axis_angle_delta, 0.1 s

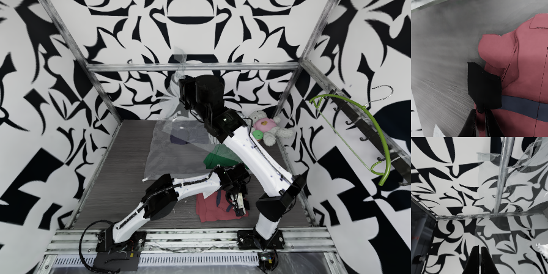R 432 18 510, 86 51 1, -3 7 -100, 1. L 180 -253 28, -12 -54 -84, -4 84 -54, 9. Camera -54 -57 801, 63 -1 -78, -1 -100 0

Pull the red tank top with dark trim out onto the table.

right gripper: 0.0
left position: -0.5 -0.7 1.5; rotation: -0.78 0.24 -0.58 2.5; gripper: 0.0
